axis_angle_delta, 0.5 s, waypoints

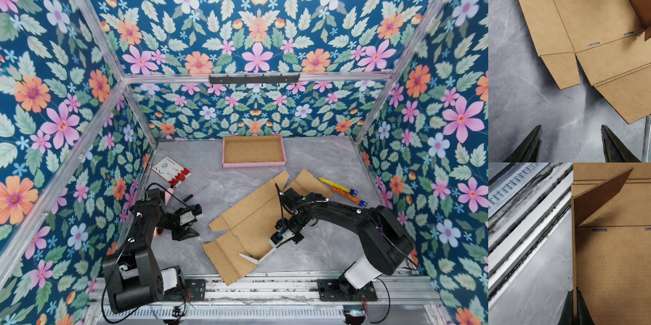R 145 -68 59, -41 52 -75, 79 62 0, 4. L 201 254 94, 10 -61 -79, -95 -28 10, 58. Camera -107 50 910, 61 1 -79, 0 -100 -2

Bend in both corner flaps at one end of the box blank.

right position: 0.5 0.0 -0.8; rotation: -0.73 -0.67 -0.09 1.2; gripper: 0.0
left position: 1.0 -1.5 -4.2; rotation: -0.62 -0.46 -0.64 18.6; gripper: 6.4
